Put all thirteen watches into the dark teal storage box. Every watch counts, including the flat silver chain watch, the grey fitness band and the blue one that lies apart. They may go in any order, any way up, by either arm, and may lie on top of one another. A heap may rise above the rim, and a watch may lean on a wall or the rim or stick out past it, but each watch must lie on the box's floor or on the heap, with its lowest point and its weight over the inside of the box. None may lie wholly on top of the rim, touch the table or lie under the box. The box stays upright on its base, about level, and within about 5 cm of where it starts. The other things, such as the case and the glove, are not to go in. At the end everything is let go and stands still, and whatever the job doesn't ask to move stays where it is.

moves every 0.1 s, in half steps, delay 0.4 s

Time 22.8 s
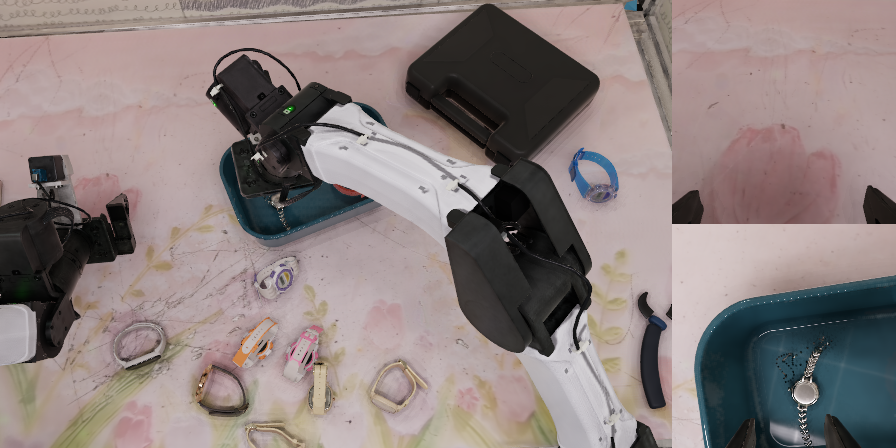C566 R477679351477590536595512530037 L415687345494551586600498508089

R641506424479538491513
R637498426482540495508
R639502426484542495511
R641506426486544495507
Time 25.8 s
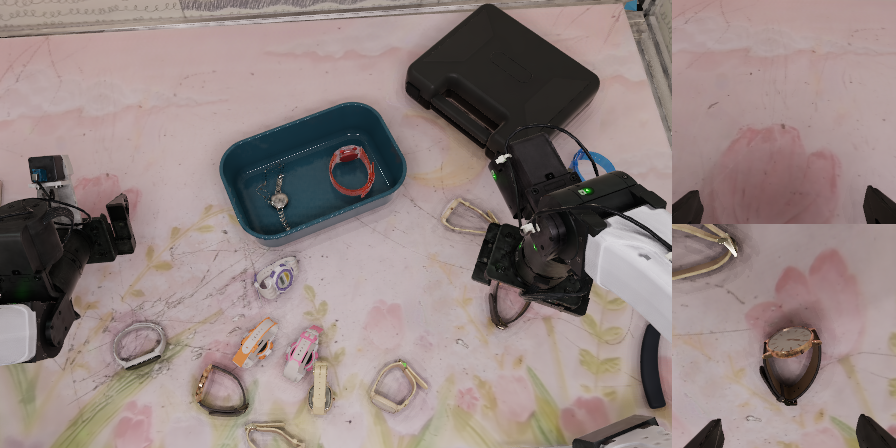C566 R555681313508599514594497465074 L415687345494551586600498508089

R497548512504492502500
R498536506500492502500
R496518506502494502495
R496510506502494502495
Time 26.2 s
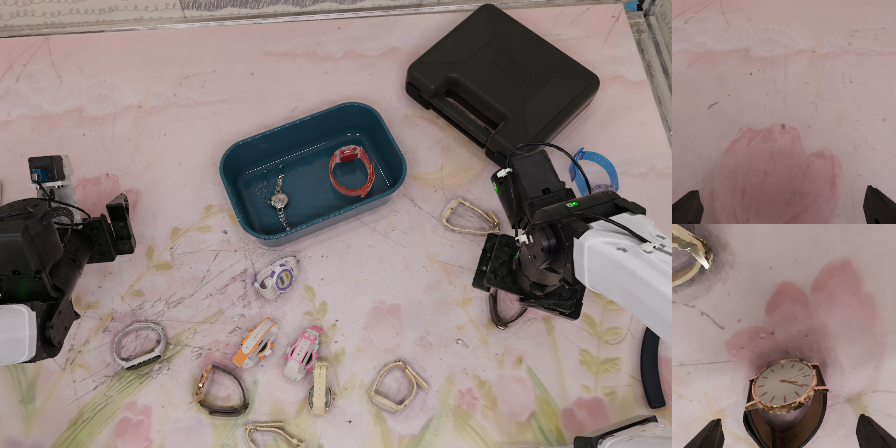C566 R557693315509599514594496467074 L415687345494551586600498508089

R494504504504494504492
R494504504502494502492
R496504502502494502492
R496502502502494502492
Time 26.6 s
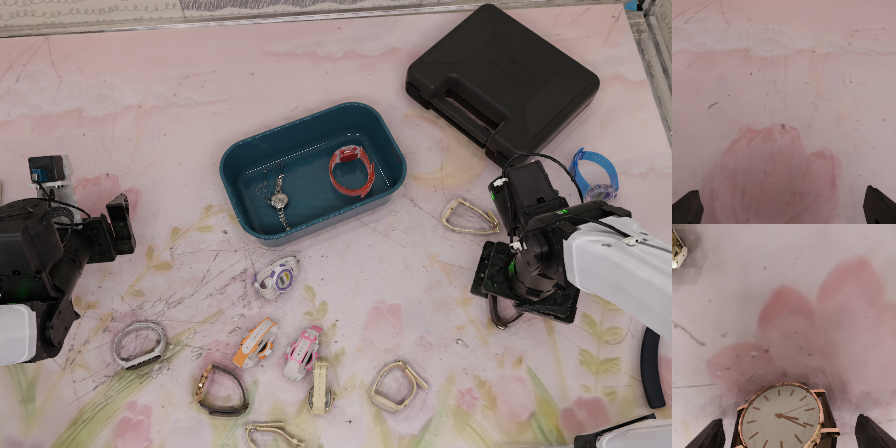C566 R558698315509599513595496468072 L415687345494551586600498508089

R496502500500496502492
R496502498500496502492
R496502498500498502492
R498502498500498502492
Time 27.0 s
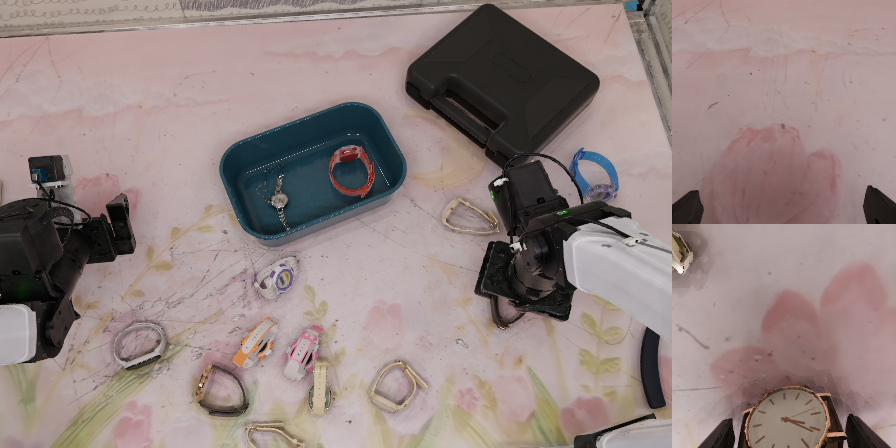C566 R557698316508599515595496469060 L415687345494551586600498508089

R498500498500500502495
R498500496498500502492
R498500496498500502492
R498500496498500502495
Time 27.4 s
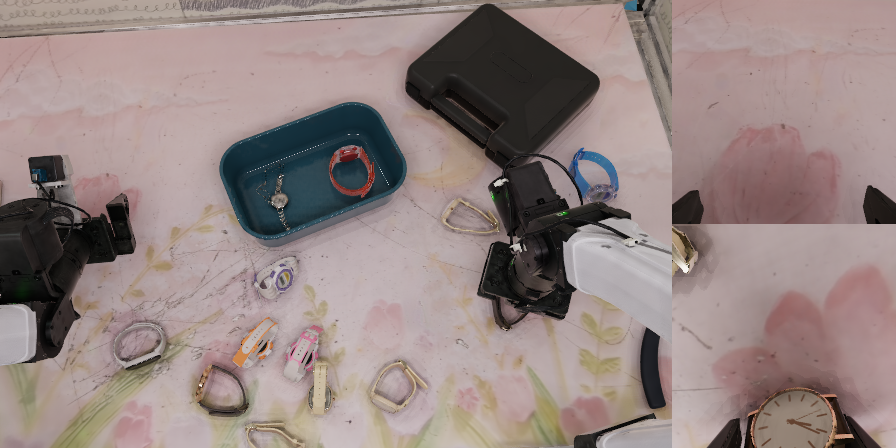C566 R557698316508599515595497470054 L415687345494551586600498508089

R500500498498500500495
R505478478490500497506
R511456459482500495500
R502416472484500495500
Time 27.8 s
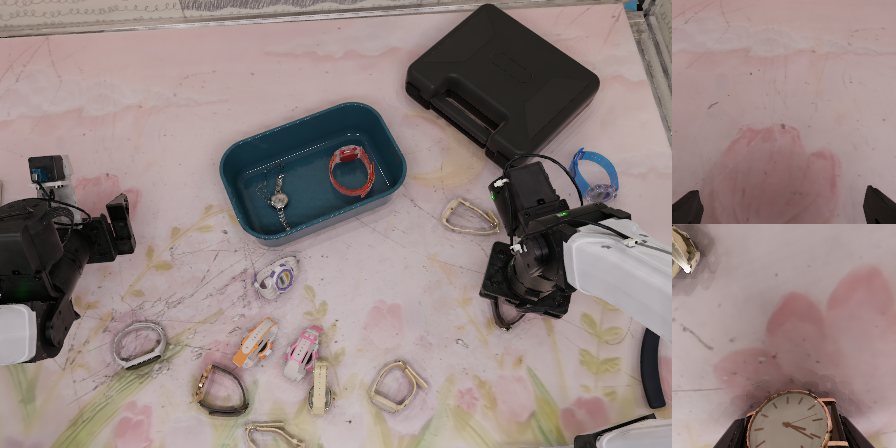C566 R557698316508599515596497471048 L415687345494551586600498508089

R490382503494500498500
R471390544508502500500
R462414558514502503500
R474456532508504500500
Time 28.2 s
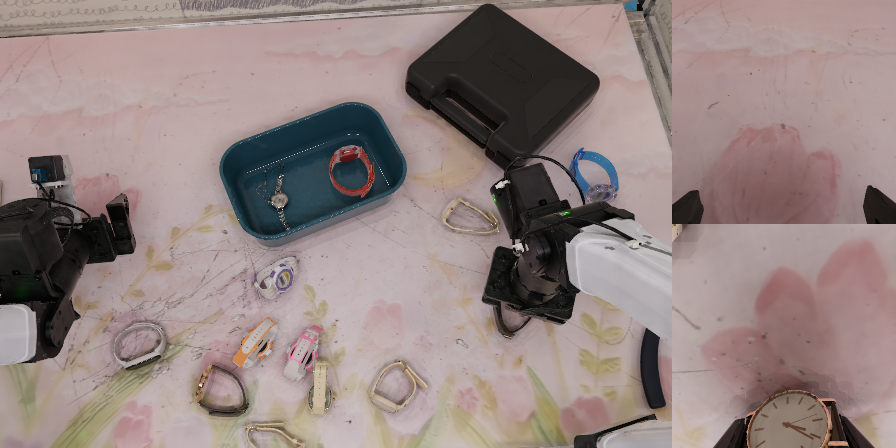C566 R558696312508599510596495471048 L415687345494551586600498508089

R487480515502506498500
R498492506
R498490508
R497490512
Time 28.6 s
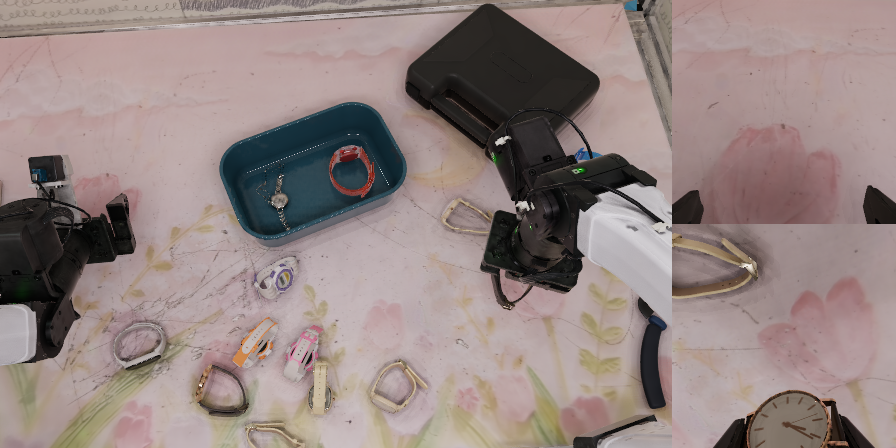C566 R554681319506599514596498472048 L415687345494551586600498508089

R495488514506504498500
R497490514506502498500
R499492510
R502496508
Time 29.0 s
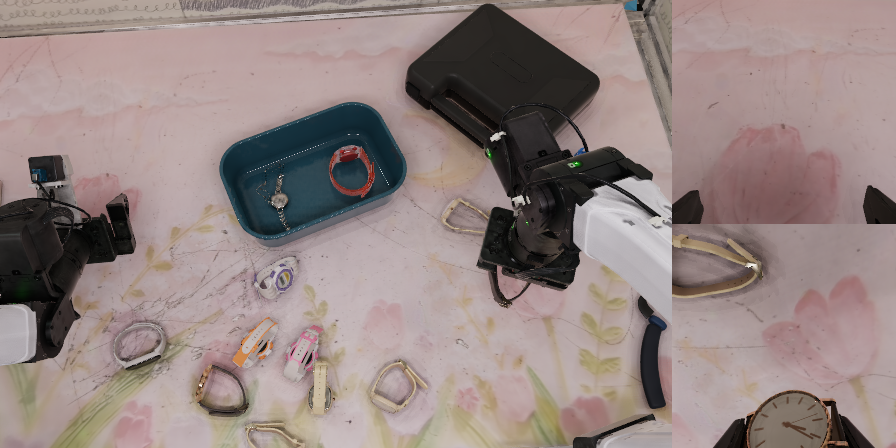C566 R553681318507599513596497471048 L415687345494551586600498508089

R502498504
R502498504
hold
hold
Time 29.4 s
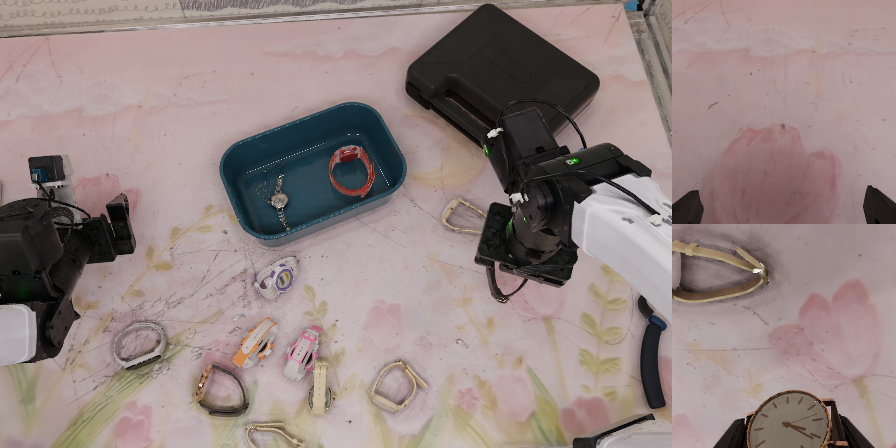C566 R552680319507599514595498470048 L415687345494551586600498508089

R483492509502496502500
R469482518502494502500
R434468532502490504500
R411458541502490504500
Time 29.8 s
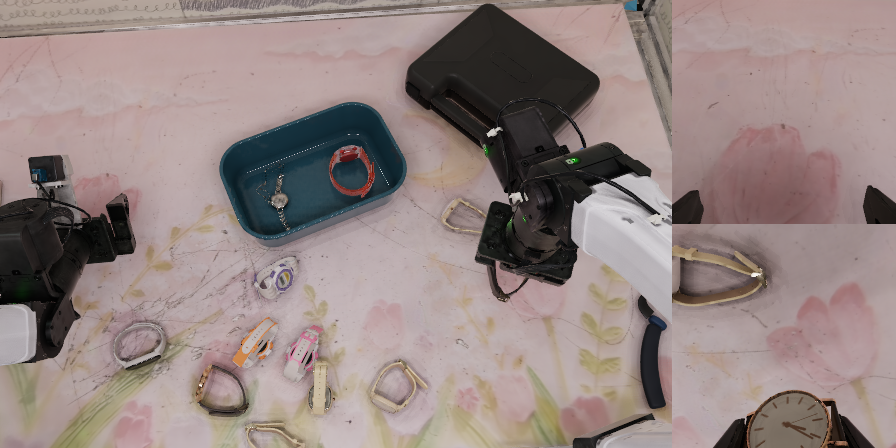C566 R553679320508599515595497470048 L415687345494551586600498508089

R389458549502490504500
R381460551500490504500
R377474553500490502500
R377482553500490502500
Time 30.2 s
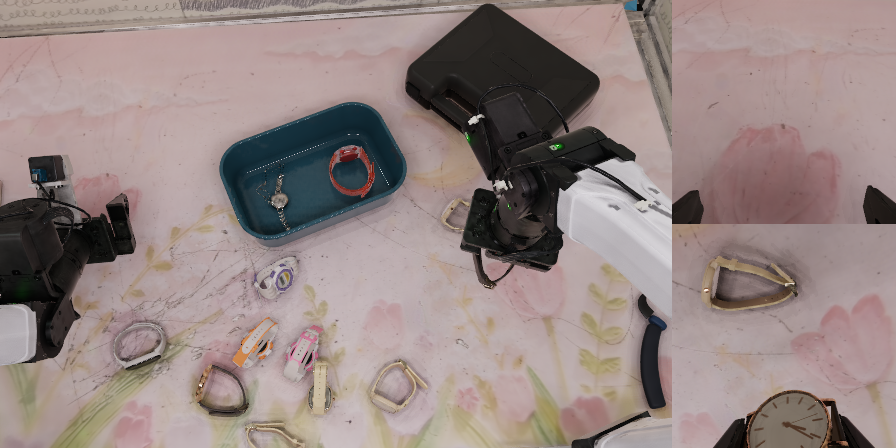C566 R548677323506598517596498473048 L415687345494551586600498508089

R377496553500490500500
R376502555500490500500
R376506557500488500500
R376508557500488500500
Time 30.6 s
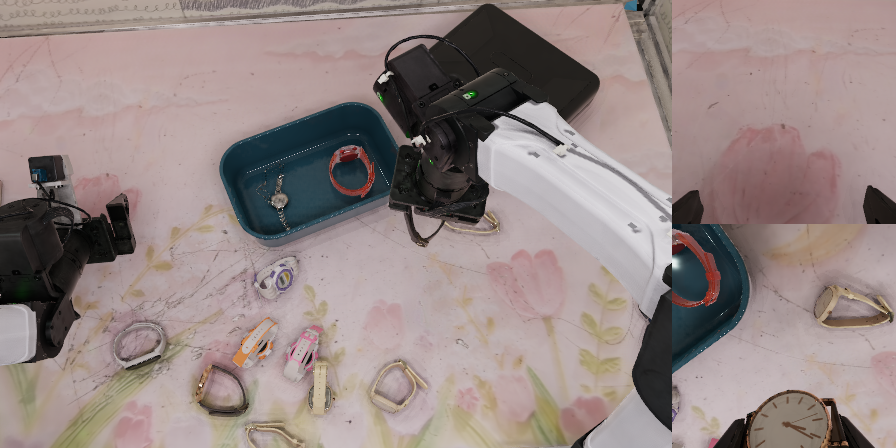C566 R524669335500598521599503483048 L415687345494551586600498508089

R391536549500488498500
R405566540500490496500
R449602517496490494500
R480620507496492494500
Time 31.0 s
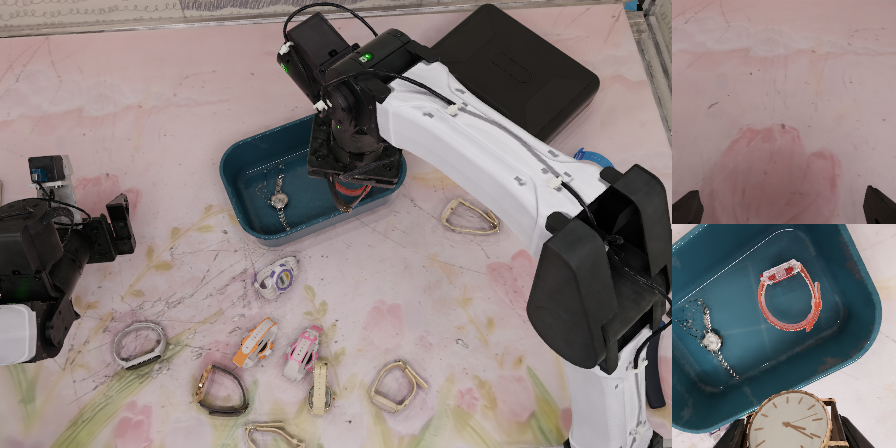C566 R500668347496597524599506491048 L415687345494551586600498508089

R500610500498494498500
R498592508
R491562515508496506500
R489540519508496506500
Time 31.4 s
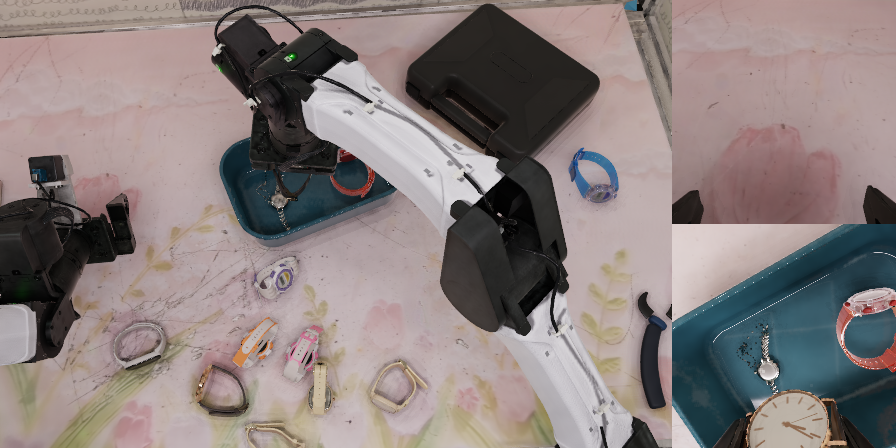C566 R485678353495597524600506497048 L415687345494551586600498508089

R491524515506496504514
R495516510504496502513
R502518504500496500509
R506520500
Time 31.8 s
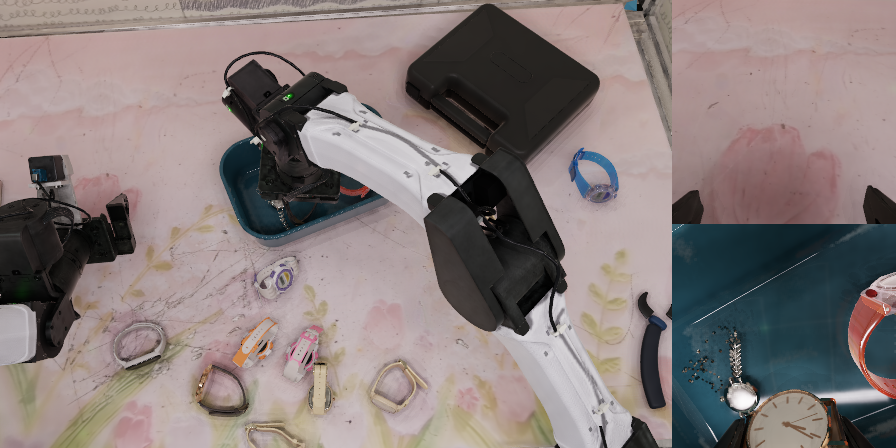C566 R486692351497597523600504498048 L415687345494551586600498508089

R508520498
R508522496
R508518496
R506514498
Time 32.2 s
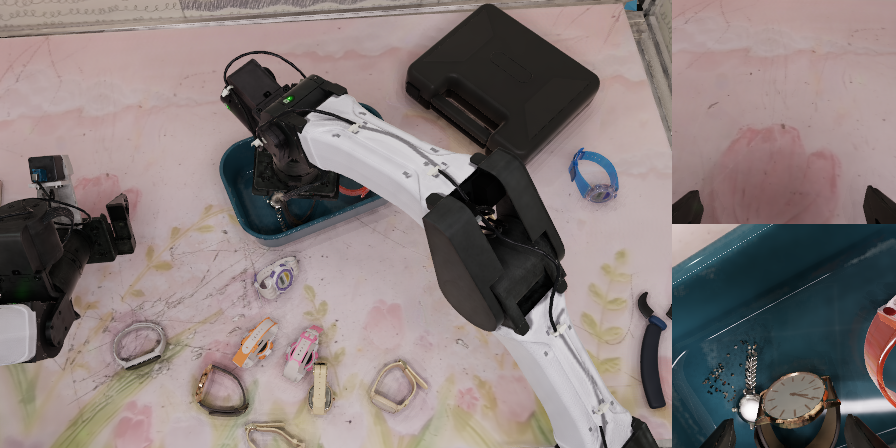C566 R484692353494596526600507498060 L415687345494551586600498508089

R504508500
R500506500
R500506498
R500504498
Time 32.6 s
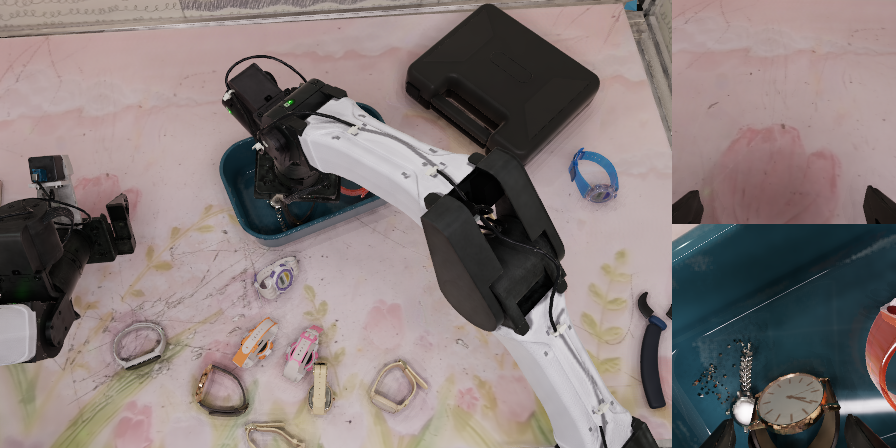C566 R484694353495597525600506499060 L415687345494551586600498508089

hold
hold
hold
R498480500504500504500
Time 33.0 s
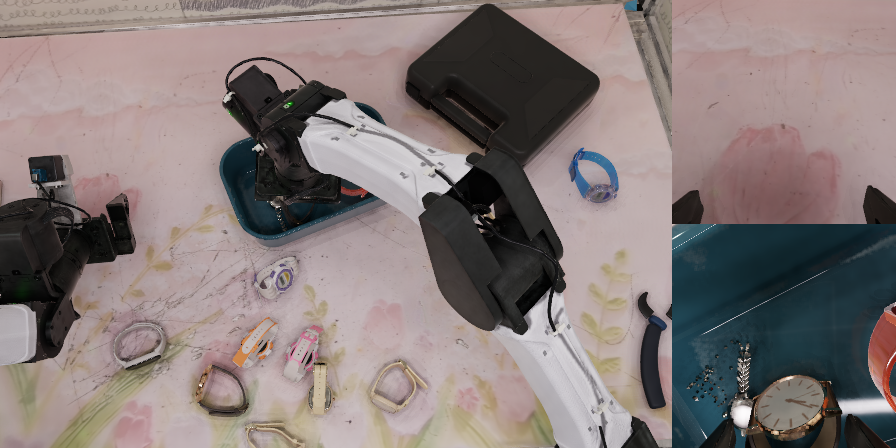C566 R484695353495597525600505500060 L415687345494551586600498508089

R496460504506500506500
R496418502511500511500
R494372506517500515500
R536350500513500513500
R580346495507500508500
R630386496500498500500
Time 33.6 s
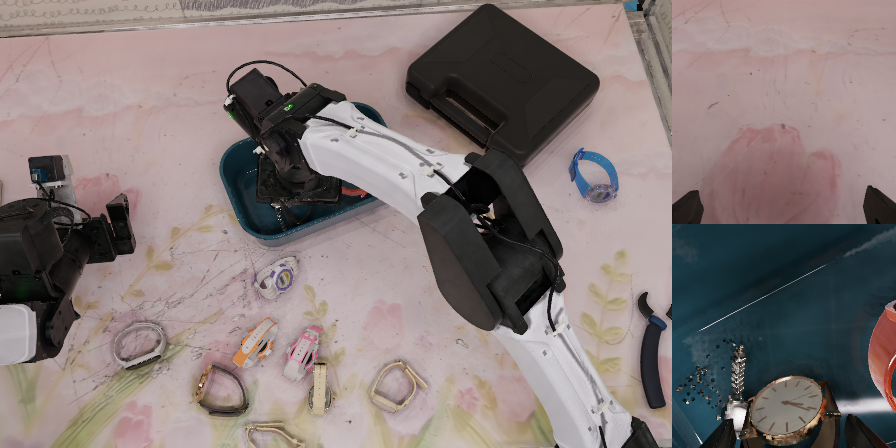C566 R485695352495597524600505500060 L415687345494551586600498508089

R664432498493498492500
R674470499489494487500
R667482496489490489500
R659476496494486494508
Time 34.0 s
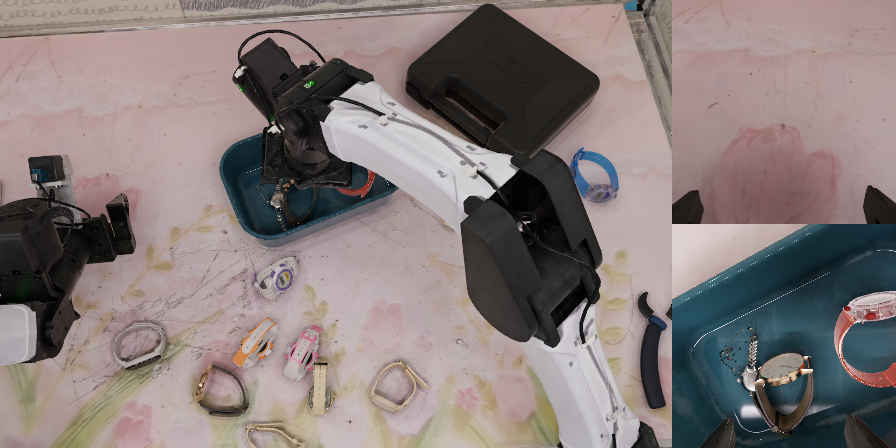C566 R490679353491595529600510500060 L415687345494551586600498508089

R652466499498482498508
R652462503502482500508
R650464505504480500500
R650474503502480500506
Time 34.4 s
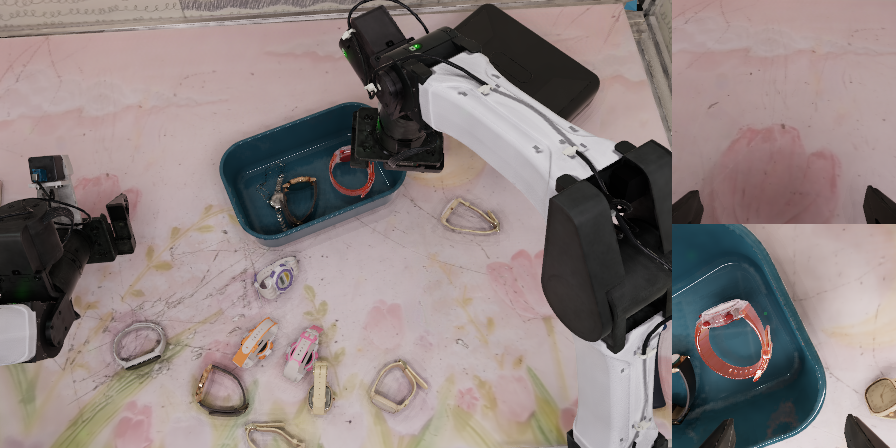C566 R520678354498598521600502497062 L415687345494551586600498508089

R648480503502478498500
R646490503502478498506
R646496501502478498500
R634502502502478498505
